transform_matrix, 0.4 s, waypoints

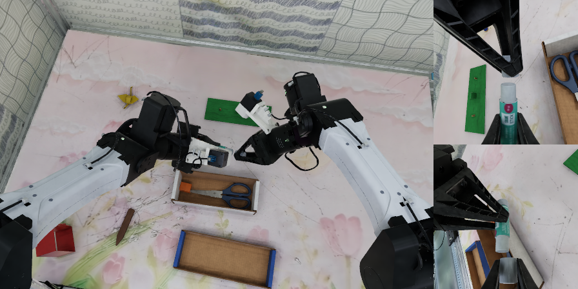R 382 -17 117, -17 73 -67, 64 -44 -64, 18. L 389 49 104, 30 -70 -64, -89 4 -46, 18. Camera 150 12 767, 35 4 -94, 15 -99 1
right matrix: 0.753 0.636 -0.169 0.382 0.531 -0.436 0.726 -0.017 0.388 -0.637 -0.666 0.117; gripper: 0.018
left matrix: -0.354 -0.886 0.300 0.389 -0.709 0.044 -0.704 0.049 0.610 -0.462 -0.644 0.104; gripper: 0.018

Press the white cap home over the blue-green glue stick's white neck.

right matrix: 0.756 0.636 -0.154 0.383 0.515 -0.434 0.739 -0.014 0.403 -0.638 -0.656 0.125; gripper: 0.012
left matrix: -0.353 -0.886 0.301 0.389 -0.710 0.044 -0.703 0.049 0.609 -0.462 -0.644 0.104; gripper: 0.013
